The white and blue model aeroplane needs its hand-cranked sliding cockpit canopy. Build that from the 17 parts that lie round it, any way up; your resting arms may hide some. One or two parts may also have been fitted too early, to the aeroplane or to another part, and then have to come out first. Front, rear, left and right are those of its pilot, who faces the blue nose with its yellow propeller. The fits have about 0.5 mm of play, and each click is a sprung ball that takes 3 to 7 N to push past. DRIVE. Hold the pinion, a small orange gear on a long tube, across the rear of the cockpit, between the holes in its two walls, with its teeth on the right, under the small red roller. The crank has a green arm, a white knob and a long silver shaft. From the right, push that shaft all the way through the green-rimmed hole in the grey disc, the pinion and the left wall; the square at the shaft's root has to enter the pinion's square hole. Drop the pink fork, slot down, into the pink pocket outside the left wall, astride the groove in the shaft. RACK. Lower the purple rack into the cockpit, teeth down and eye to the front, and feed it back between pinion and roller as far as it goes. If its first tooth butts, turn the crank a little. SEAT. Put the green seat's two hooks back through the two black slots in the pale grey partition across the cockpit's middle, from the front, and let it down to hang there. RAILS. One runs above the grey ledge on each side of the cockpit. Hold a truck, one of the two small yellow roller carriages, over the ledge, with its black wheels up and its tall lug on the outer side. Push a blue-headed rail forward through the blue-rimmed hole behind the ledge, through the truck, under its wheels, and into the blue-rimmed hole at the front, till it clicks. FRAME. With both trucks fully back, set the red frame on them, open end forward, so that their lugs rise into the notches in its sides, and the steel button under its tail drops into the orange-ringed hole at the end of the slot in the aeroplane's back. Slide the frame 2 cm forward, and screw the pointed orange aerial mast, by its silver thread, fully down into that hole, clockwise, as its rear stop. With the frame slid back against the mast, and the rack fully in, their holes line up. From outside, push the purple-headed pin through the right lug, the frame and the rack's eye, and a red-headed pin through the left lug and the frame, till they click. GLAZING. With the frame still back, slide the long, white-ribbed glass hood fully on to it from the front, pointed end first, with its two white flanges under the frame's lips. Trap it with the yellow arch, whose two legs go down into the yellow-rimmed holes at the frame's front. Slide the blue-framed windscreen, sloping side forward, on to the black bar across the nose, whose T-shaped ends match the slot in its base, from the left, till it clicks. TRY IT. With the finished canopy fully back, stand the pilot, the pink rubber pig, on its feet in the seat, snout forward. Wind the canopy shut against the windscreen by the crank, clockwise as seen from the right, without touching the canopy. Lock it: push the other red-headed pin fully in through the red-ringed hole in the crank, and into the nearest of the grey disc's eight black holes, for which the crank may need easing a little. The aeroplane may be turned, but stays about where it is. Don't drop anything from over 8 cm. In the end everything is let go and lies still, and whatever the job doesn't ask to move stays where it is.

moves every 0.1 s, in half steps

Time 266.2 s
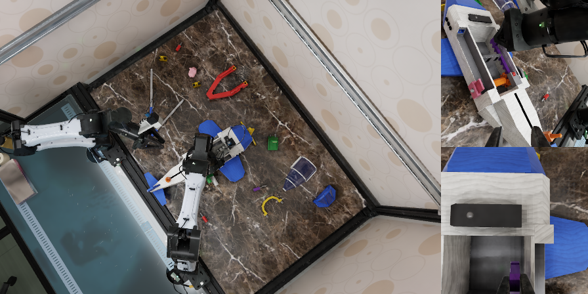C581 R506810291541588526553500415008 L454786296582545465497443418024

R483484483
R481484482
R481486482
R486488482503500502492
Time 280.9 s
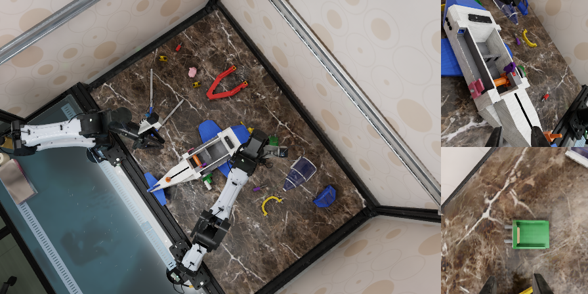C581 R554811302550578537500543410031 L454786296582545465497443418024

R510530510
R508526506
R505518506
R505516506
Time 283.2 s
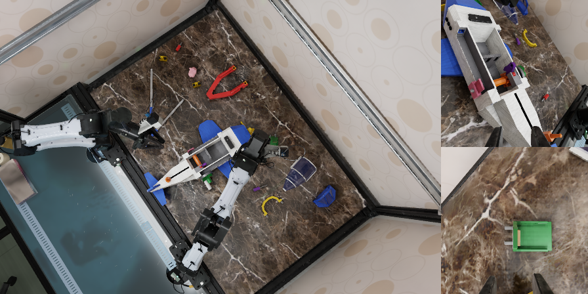C581 R554813302548579538500544410031 L454786296582545465497443418024

R503514502
R504514501
R506514502
R503510502
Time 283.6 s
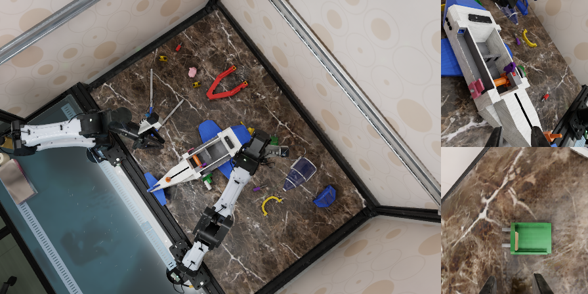C581 R555815303548579538500544410031 L454786296582545465497443418024

R502508501
R500506500
R498504499
R498504499
R498504499
R498504499
R498504499
R498504499
R498504499
R498504499
R498504499
R498504499
R498504499
R498504499
R498504499
R498504499
R498504499
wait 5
R498504499
R500504497
hold
R500504497
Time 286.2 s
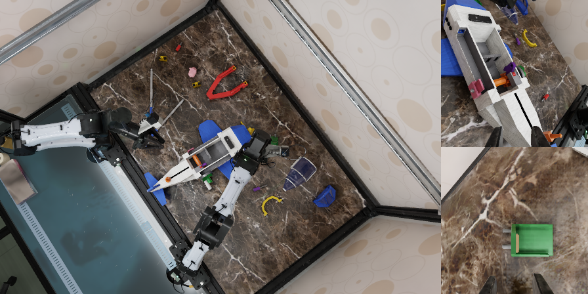C581 R555815303548579539501544410031 L454786296582545465497443418024

R500504497
R498504496
R500504497
R498504496
R500504497
R500504497
R500502497
R500504497
R500502497
R500502497
R500504497
R496500495
R495496494
R495496494
R496494495
R498492496
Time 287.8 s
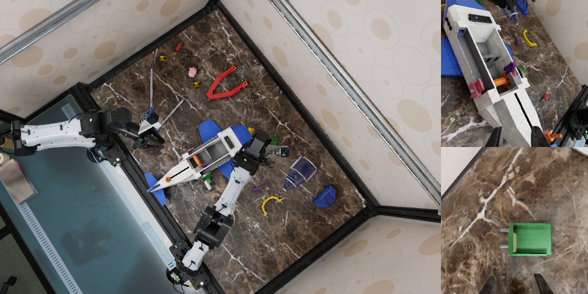C581 R555816303548579538500543410031 L454786296582545465497443418024

R497492498
R497492498
R497492498
R497490498
R497492498
R498492496
R497492498
R497490498
R497490498
R497490498
R497490498
R497490498
R497490498
R498490496
R500490497
R500490497
R500488500
R500488500
R500488500
R500488500
R500488500
R500488500
R500488500
R500488500
R500488500
R500488500
R500488500
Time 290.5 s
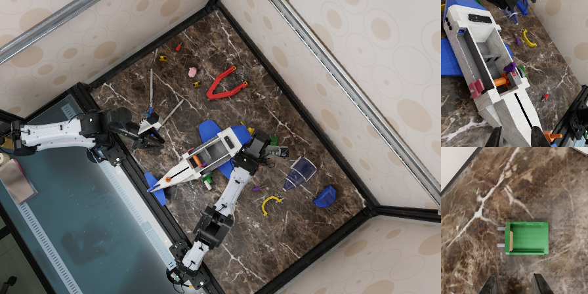C581 R555817302547580538500543410031 L454786296582545465497443418024

R500488500
R502492501
R500496500
hold
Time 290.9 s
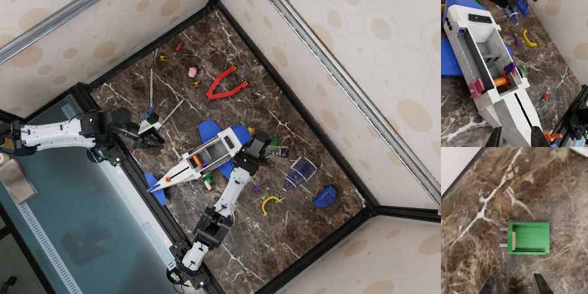C581 R555816302548579538500543410031 L454786296582545465497443418024

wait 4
R510504503
R518512506502500497500
R528520513
R534528517502502497500
R538536520
R534542522
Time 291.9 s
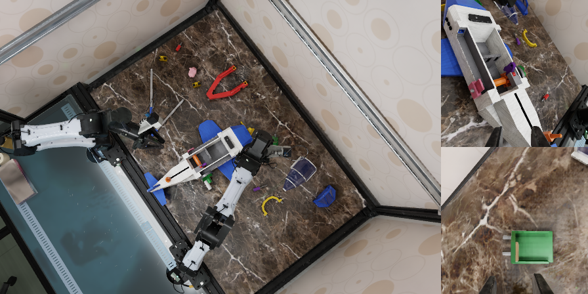C581 R558816303549578539500545411031 L454786296582545465497443418024

R528544520
R523542516
R523538519
R523538519
